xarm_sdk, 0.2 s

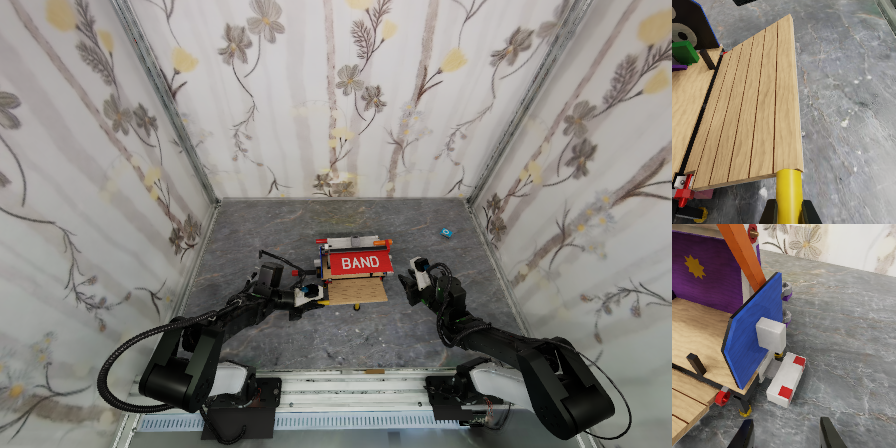R 308 -178 106, 82 43 -37, 47 -88 1, 36. L 223 99 90, 12 -87 -47, -99 -6 -14, 14. Camera -127 63 893, 64 -2 -77, -1 -100 1
right.set_servo_cartesian([308.2, -178.0, 106.0, 178.6, -68.2, 29.2])
right.set_gripper_position(324)
left.set_servo_cartesian([223.1, 99.0, 90.1, -164.0, -60.4, -100.6])
left.set_gripper_position(129)

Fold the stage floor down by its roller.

right.set_servo_cartesian([308.1, -178.0, 105.9, 178.5, -68.2, 29.3])
right.set_gripper_position(319)
left.set_servo_cartesian([224.6, 99.0, 90.2, -157.0, -60.1, -106.3])
left.set_gripper_position(115)
